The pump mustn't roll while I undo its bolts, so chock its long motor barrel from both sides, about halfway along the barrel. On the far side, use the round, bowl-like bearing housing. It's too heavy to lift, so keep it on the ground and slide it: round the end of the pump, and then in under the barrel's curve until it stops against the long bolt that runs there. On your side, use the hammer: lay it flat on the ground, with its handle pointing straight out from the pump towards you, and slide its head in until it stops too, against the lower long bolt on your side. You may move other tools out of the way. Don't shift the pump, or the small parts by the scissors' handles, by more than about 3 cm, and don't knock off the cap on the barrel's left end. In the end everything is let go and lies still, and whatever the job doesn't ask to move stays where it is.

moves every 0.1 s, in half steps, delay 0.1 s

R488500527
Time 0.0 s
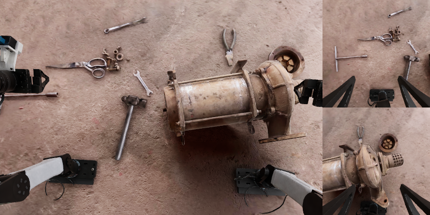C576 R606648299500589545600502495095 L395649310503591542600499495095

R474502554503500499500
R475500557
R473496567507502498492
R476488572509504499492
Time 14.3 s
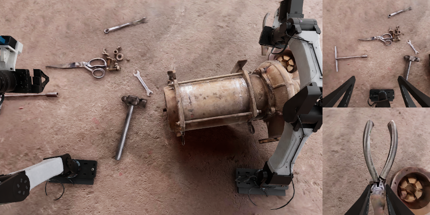C576 R605695368511591539597499474033 L395649310503591542600499495095

R563510479496514500490
R570508477497516501490
R574508472497516501490
R580510468497518501490
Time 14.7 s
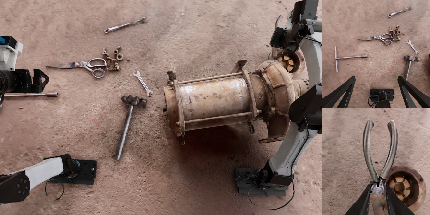C576 R618695365515591538594499465033 L395649310503591542600499495095

R565510473497514501490
R567510469497516501490
R566512465497516503490
R575514459495518502490
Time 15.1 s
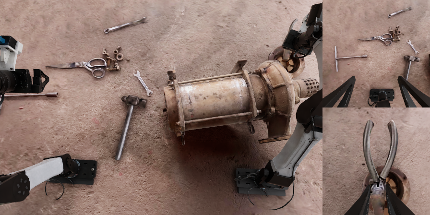C576 R630695361518592536590499457033 L395649310503591542600499495095

R557512466497514503490
R563514461497516503490
R563516455497516503490
R571514452497518503490
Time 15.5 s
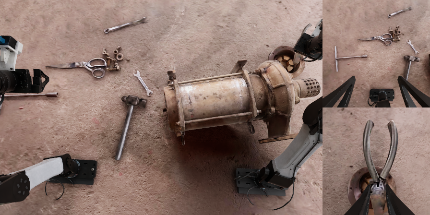C576 R640696357521592534587499450033 L395649310503591542600499495095

R555512461497514503490
R559514460497516503490
R560516458497516503490
R569520453496518505490
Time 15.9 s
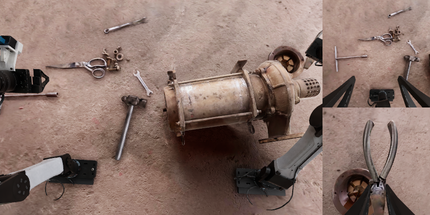C576 R652696350524592531581499442033 L395649310503591542600499495095

R553518460496514505490
R553534460496514505490
R549550460493514506490
R544558463493512506490
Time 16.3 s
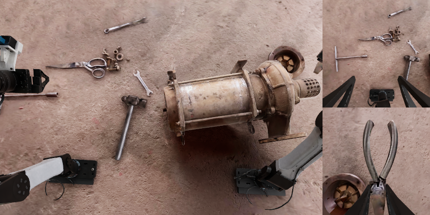C576 R661698345526592529576499435033 L395649310503591542600499495095

R528578470493508506490
R520594475493506508490
R508602479493504508490
R502586488493502508490
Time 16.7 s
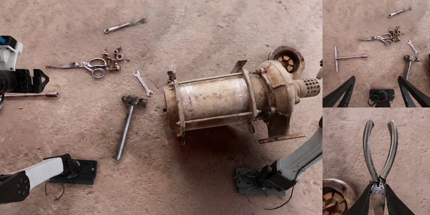C576 R666704341527592527573498432033 L395649310503591542600499495095

R500584494495500507490
R500582494493500508490
R498588489492500510490
R495590483490500509490
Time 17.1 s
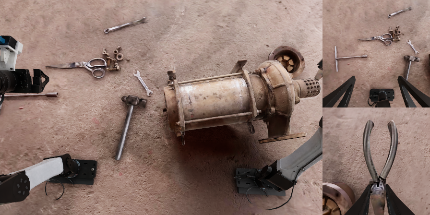C576 R667708343528592529573499432033 L395649310503591542600499495095

R494584483490500511490
R494582483490500511490
R495578485490500509490
R493580485490500509490
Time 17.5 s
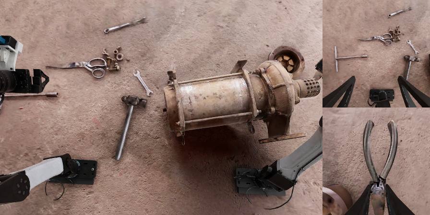C576 R667710342528592529573499432033 L395649310503591542600499495095

R492584482488500509490
R492580482488500510520
R490574481488500510520
R490568481488500509518
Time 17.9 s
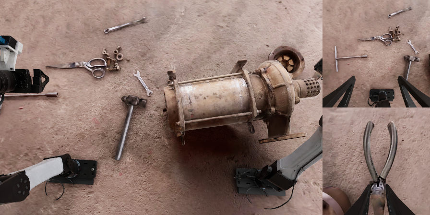C576 R667712344529591530573500432050 L395649310503591542600499495095

R486572474485500512500
R484574469483500513500
R481576465482500515500
R480578463480500514500
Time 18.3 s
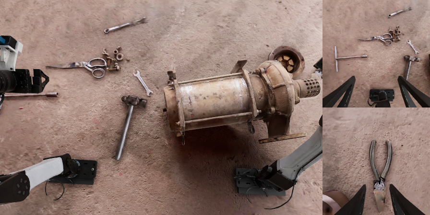C576 R668711345530590533573500432051 L395649310503591542600499495095

R480578463479500516500
R478578462479500516500
R478578462479500516500
R478578462479500516500
R478578462479500516500
R478578462479500516500
R480576463479500516500
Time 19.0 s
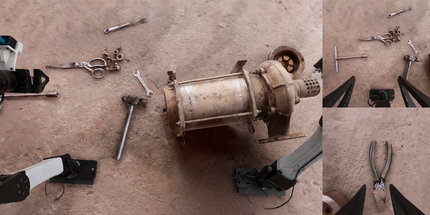C576 R668712345530590532573500432051 L395649310503591542600499495095

R482566468483500513500
R487540478488500509500
R491514490496500505500
R495506496
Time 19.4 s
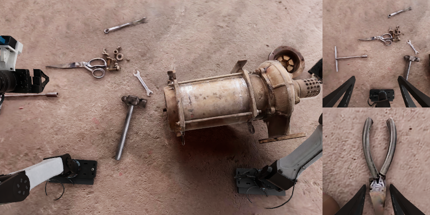C576 R666720341525593525573499432051 L395649310503591542600499495095

R495506496
R495506496
R495506496
R495506496
R496508494
R496506494
R496506494
R498506495
R497506497
R494476498
R493446502499498502500
R489404507
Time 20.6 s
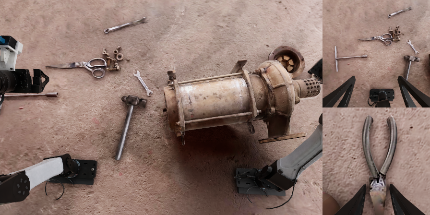C576 R666719340524594524573499432051 L395649310503591542600499495095

R487368517505498498500
R463364525509500499500
R439372527510502502500
R412406531509504505500
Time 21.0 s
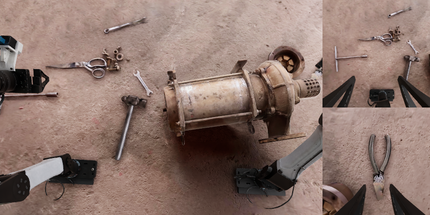C576 R662703344524593527573500432051 L395649310503591542600499495095

R404434535510506508500
R410456531510508508500
R416464531512512509500
R418464532514514509500
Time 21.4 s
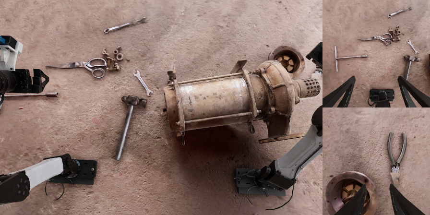C576 R648701351520594528572505431051 L395649310503591542600499495095

R419466530516514508500
R415468533516512508495
R414468537518512509495
R421466541518512509500
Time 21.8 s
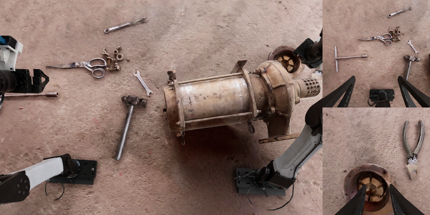C576 R635701355517594530569510429047 L395649310503591542600499495095

R426466539518512509500
R436468534517512506500
R448470530515512506500
R458470527515510506500
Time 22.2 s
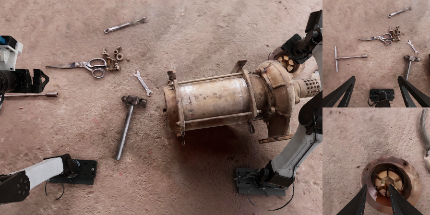C576 R624701359515593533566516427047 L395649310503591542600499495095

R466472524514508503500
R478472520512506502500
R479478518510506502500
R481482517508504501500
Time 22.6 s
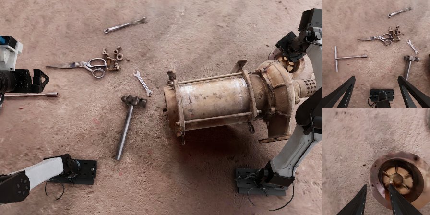C576 R621701361514593535564518425047 L395649310503591542600499495095

R481484517508504501500
R479488518508504501500
R479490518509502499500
R481492517509502499500
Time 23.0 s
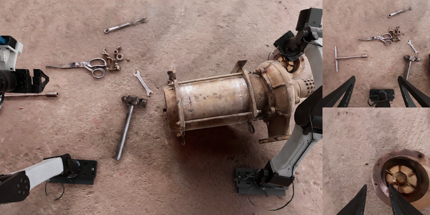C576 R619700362514592537563521425047 L395649310503591542600499495095

R487494512506502500500
R493494508
R495492507
R496492505
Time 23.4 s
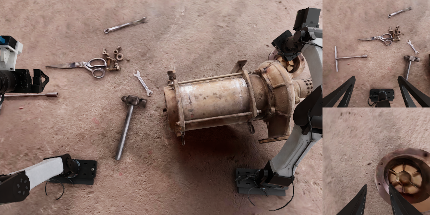C576 R618701363514592537562521425047 L395649310503591542600499495095

R496492505
R496492505
R497494503
R497494503
R497494503
R495494502
R495494502
R495494502
R495494502
R497494503
R495494502
R499512504
R500528504
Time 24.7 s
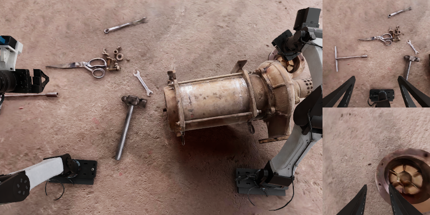C576 R618701363514591538562522425047 L395649310503591542600499495095

R500532504
R502532507503500499494
R504528512503500499494
R504530512
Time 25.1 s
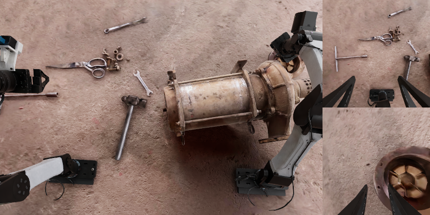C576 R618705364514591539562523425042 L395649310503591542600499495095

R503530510
R504530508
R504530508
R504530508
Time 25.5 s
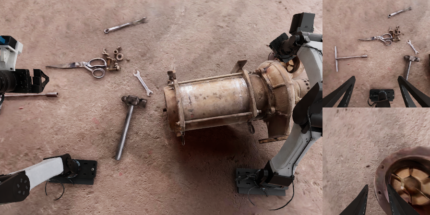C576 R618707365514591539562523425042 L395649310503591542600499495095

R504528508
R502522505498500499460
R503516503498500499460
R500510506502498501477
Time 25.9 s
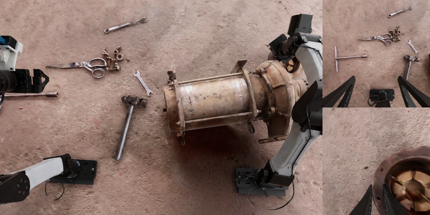C576 R619710365515591538562521424025 L395649310503591542600499495095

R500512506502498501476
R498510506502498501476
R500512506
R498512506
R498512506
R498512506
R498512506
R498512506
R498510506
R500510506
R500510506
R500510506
R500510506
R500510506
R500510506
R499512504502500501514
R497514501502500501507
R497516501502498501505
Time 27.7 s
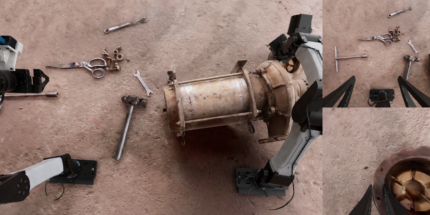C576 R618711365514591539562523425034 L395649310503591542600499495095

R501510498
hold
hold
R501498498498500499469
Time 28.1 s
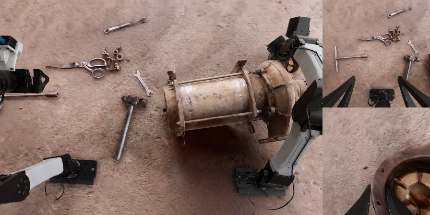C576 R618712365514591539562523425030 L395649310503591542600499495095

R501498498498500499469
R500496500500500500473
R497496501500500500473
R497496501500500500473
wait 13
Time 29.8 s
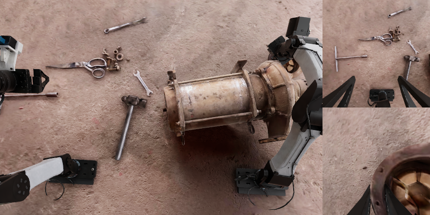C576 R619713365514591539562522425028 L395649310503591542600499495095

R477482515507496505490
R455468530516490510490
R457466531516490510490
R435450544523486513490
R410432559531480520490
R410432559532480518490
R413432557532482518490
R413432557532482518490
R413432557532482518490
R413432557532482518490
R413432557532482518490
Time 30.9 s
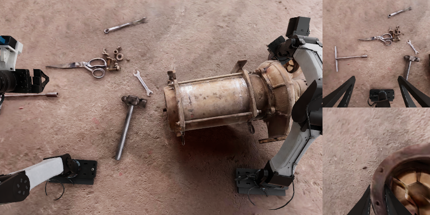C576 R618713365515591539562522425028 L395649310503591542600499495095

R415434556531482520490
R417434557531482520490
R417434557531484520490
R420434556531484520490
R420434556531484520490
R420434556531484520490
R418434555531484520490
R420434556531484520490
R418434555531484520490
R420434556531484520490
R420434556531484520490
R420434556531484520490
R424444551526488516490
R430456545520492514490
R421454546520492514490
R412454549522494515490
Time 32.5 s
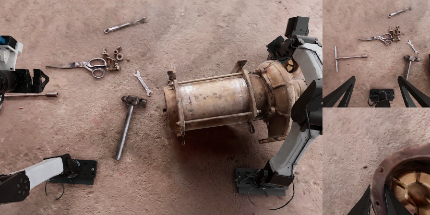C576 R618712365515591538564521426028 L395649310503591542600499495095

R404454552524494515490
R402452553524494517490
R401454555525494520490
R400452557527494520490
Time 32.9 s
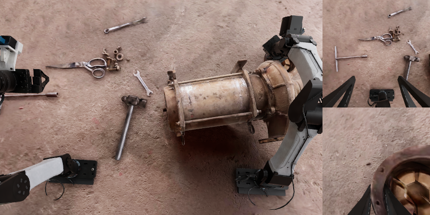C576 R613712366517591538565518426027 L395649310503591542600499495095

R398452558526494522490
R397452560528494523490
R394452561528494523490
R391452560530492524490
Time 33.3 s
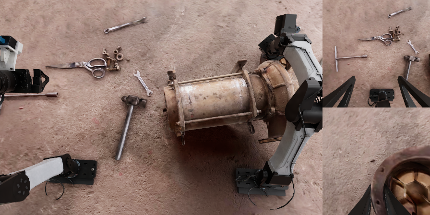C576 R609712367519591537565517426026 L395649310503591542600499495095

R388452561529492526490
R387452563529492526490
R385452564529492526490
R385452564530492528490
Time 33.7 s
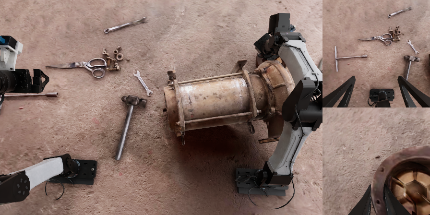C576 R605712368519591537566516426026 L395649310503591542600499495095

R383452564531490526490
R380452565532490529490
R380452565532490529490
R378452566532490529490
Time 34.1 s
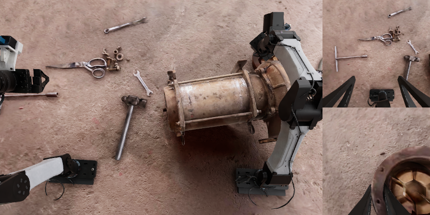C576 R601711369519591537566516427026 L395649310503591542600499495095

R375454563530490528490
R374456560529488530490
R370458557527488531490
R370462552525488530490
